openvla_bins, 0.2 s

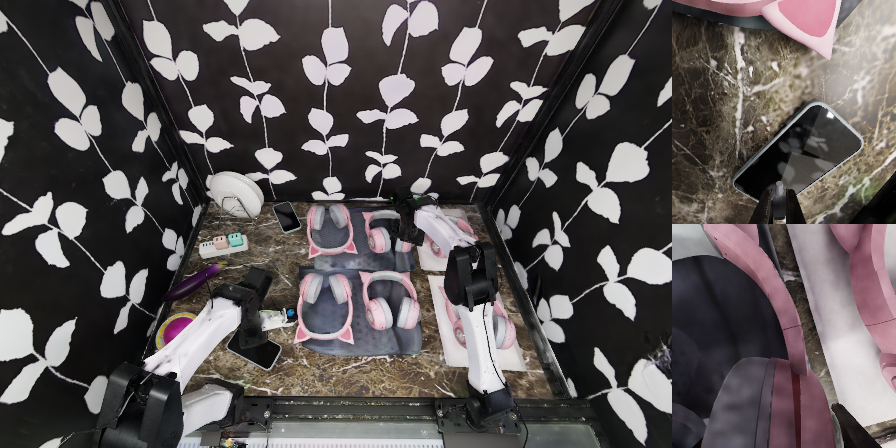R 245 54 1036, 15 38 91, 94 22 -25, 58. L -213 300 814, -3 59 81, 27 78 -56, 10. Camera 897, 2 -64 -77

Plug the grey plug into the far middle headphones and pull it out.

128 128 128 128 128 128 47 126 134 133 126 126 128 0
